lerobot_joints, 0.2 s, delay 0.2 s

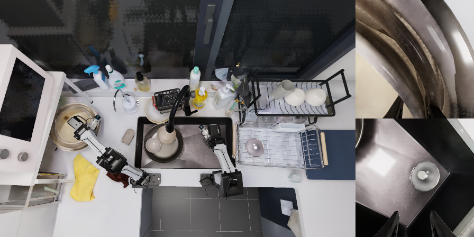R joints 9 76 42 -39 3 -32, 264 -197 243, 30 -1 -95, 61 -76 20, 44. L joints 50 112 96 -54 -3 80, 284 588 316, 19 31 -93, -46 -81 -36, 31. Camera 3 7 1533, 29 1 -96, 1 -100 -1
{"right_j1.pos": 8.9, "right_j2.pos": 76.1, "right_j3.pos": 42.3, "right_j4.pos": -39.0, "right_j5.pos": 3.2, "right_j6.pos": -31.9, "right_grip.pos": 46, "left_j1.pos": 50.4, "left_j2.pos": 111.8, "left_j3.pos": 96.3, "left_j4.pos": -53.5, "left_j5.pos": -3.2, "left_j6.pos": 80.5, "left_grip.pos": 33}

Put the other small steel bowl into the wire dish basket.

{"right_j1.pos": 10.6, "right_j2.pos": 100.9, "right_j3.pos": 28.8, "right_j4.pos": 0.6, "right_j5.pos": 7.9, "right_j6.pos": -23.2, "right_grip.pos": 47, "left_j1.pos": 50.8, "left_j2.pos": 111.4, "left_j3.pos": 95.3, "left_j4.pos": -52.3, "left_j5.pos": -3.4, "left_j6.pos": 81.3, "left_grip.pos": 32}
